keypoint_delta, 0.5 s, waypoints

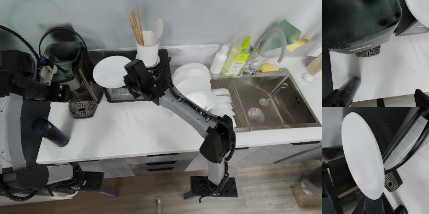R -128 590 477, -50 60 62, 37 80 -48, 22. L -382 551 377, 4 88 47, 100 -2 -3, 93. Camera 863, 2 86 51, 100 -3 0

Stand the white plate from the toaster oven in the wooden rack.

R507543493494470513488476520 L500500500
